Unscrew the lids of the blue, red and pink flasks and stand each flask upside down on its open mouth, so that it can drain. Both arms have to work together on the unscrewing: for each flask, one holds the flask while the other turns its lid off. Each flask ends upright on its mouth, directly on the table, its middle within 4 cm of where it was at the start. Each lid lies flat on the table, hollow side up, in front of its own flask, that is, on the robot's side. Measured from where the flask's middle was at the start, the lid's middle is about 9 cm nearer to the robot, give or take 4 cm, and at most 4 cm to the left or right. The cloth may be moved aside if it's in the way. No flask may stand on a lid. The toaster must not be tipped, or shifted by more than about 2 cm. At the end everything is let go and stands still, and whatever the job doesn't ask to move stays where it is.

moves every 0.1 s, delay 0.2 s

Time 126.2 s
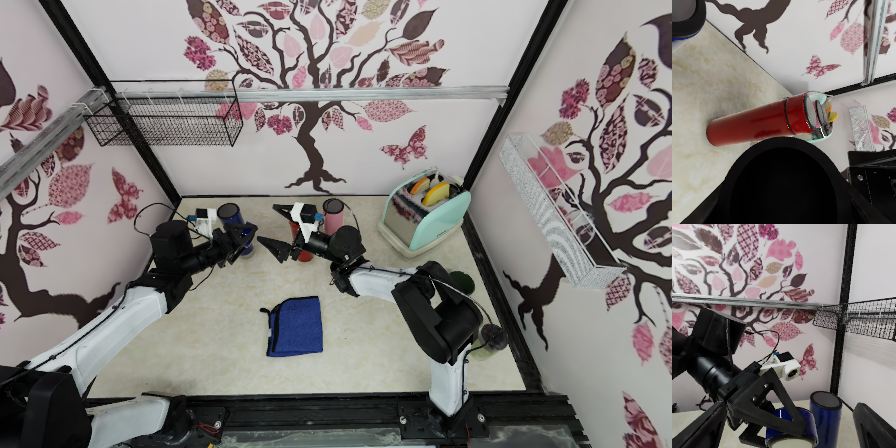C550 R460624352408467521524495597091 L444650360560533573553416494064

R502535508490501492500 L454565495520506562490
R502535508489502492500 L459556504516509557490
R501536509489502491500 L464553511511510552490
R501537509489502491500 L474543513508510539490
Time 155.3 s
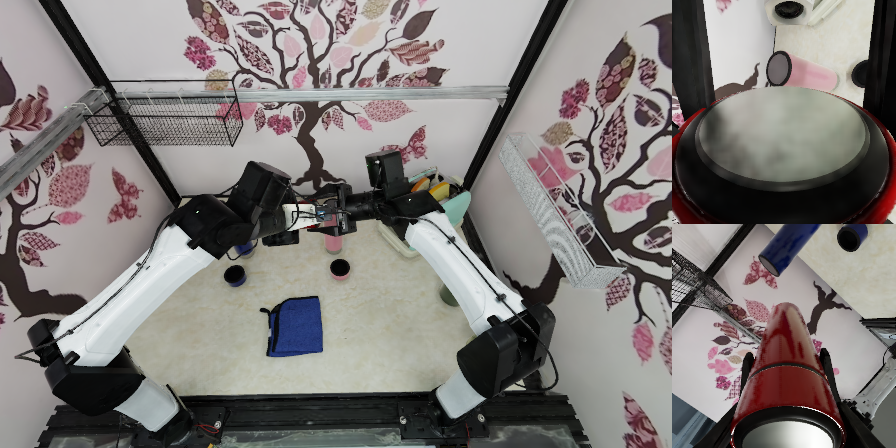C550 R485615350406533512512564424064 L476622355524567570512569429065

R499502502 L500501499500500500524
L499502499
R499498501 L498503498
R499498501 L498503498
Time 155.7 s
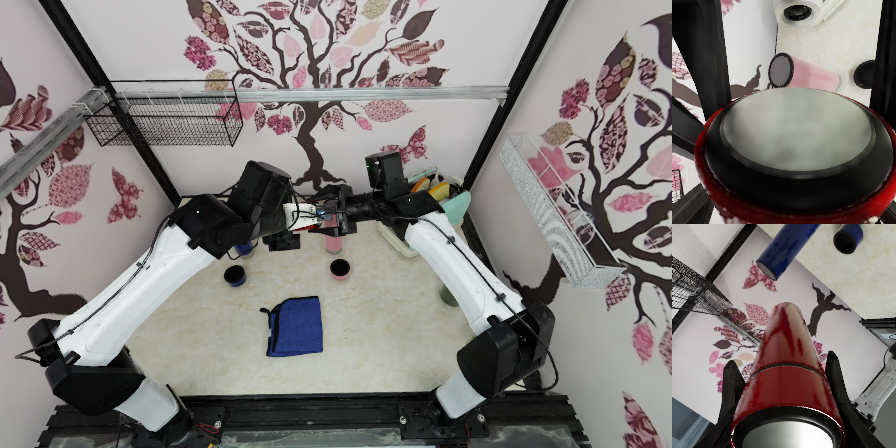C550 R485616350407534513512562422064 L477622356525567570512570430090

R499498501 L498503498
R499497501 L498503498
R498497501 L498503498
R498497501 L498503498
R498497501 L498503498
R499497501 L498503498
R499497501 L497500494
R499497501 L496496490
R498497501 L492486480
R498497500 L489475470
R498497500 L486470466
R499497501 L482471465
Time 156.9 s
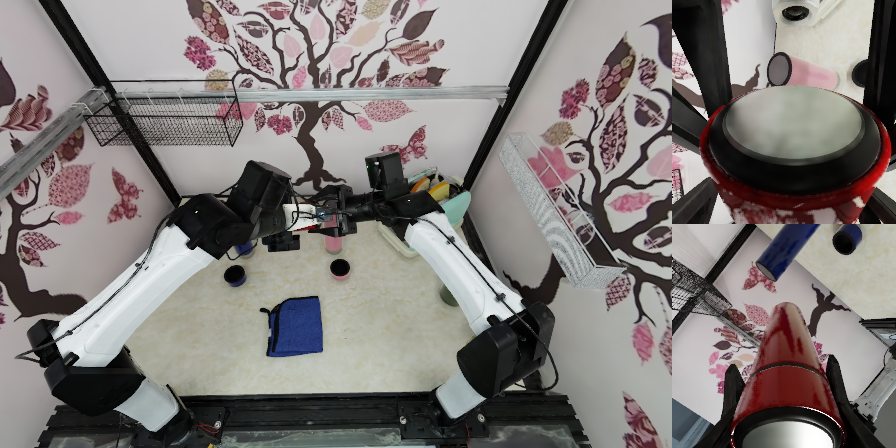C550 R485617350407534513512561422064 L477621354525567570511570429090

R499496501 L479481473496494495500
R499496501 L479491482493490490500
R499496500 L477500491486480478500
R499496501 L475505495481472467500
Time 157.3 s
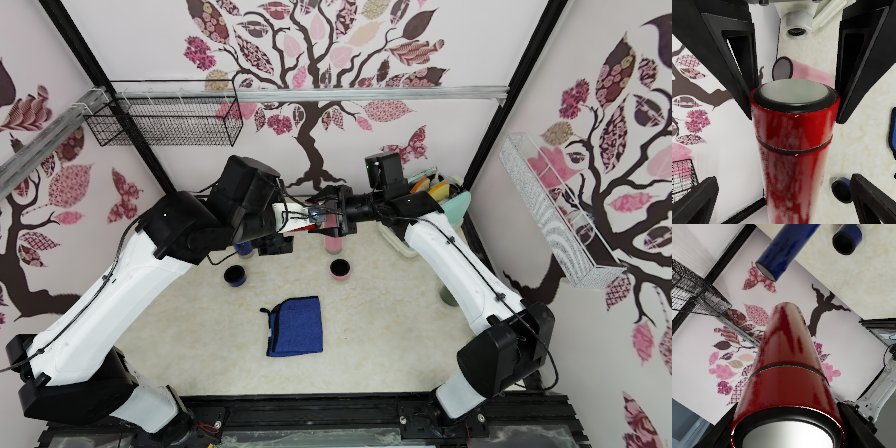C550 R485617350407535513512561422064 L475613347526566571512570430090

R499496501 L470507498475462455500
R499496500 L470508496471457448500
R498496500 L474506494469453443500
R498496500 L477506493467452441500
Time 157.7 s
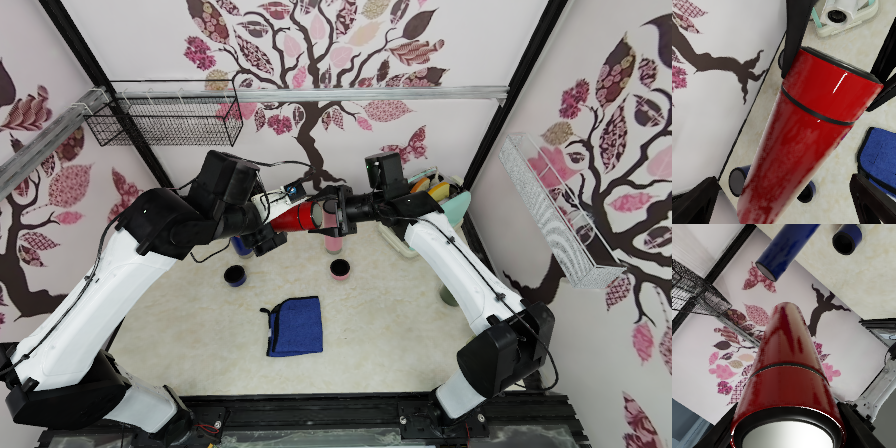C550 R485617350407535513512561422064 L466613348526569568552549430090

R499496501 L479505491466451440500
R499496501 L479504491466451439500
R499496501 L481502490465450440500
R498496500 L482499489465451440500
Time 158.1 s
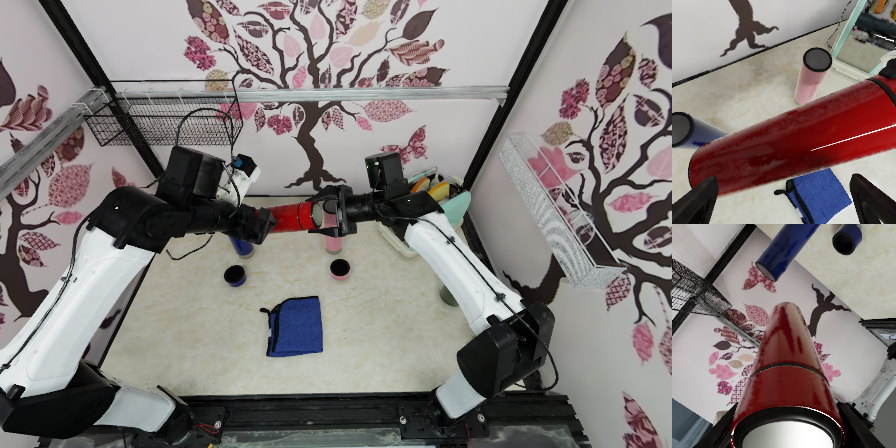C550 R485617350407535513512561422064 L457616349532572562592491463090

R499496500 L484497489464451440500
R499496500 L484498488463452440500
R499496501 L485497487463454442500
R498496500 L486496486463455443500
